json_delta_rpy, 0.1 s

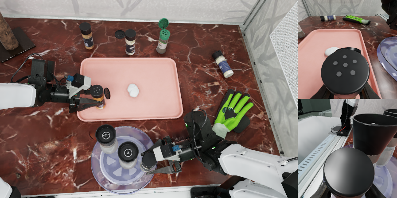R 106 -66 75, -23 93 -28, 97 24 1, 51. L 329 86 65, 2 -96 -28, -100 -2 0, 37. Camera 7 -1 711, 43 -11 -89, -6 -99 10

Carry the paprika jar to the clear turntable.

{"right": {"position": {"x": -1.3, "y": -1.8, "z": -1.6}, "rotation": {"roll": -0.2, "pitch": 0.3, "yaw": -0.1}}, "left": {"position": {"x": -0.5, "y": 0.5, "z": 1.1}, "rotation": {"roll": -0.1, "pitch": -0.1, "yaw": 0.1}, "grip": 0.00}}
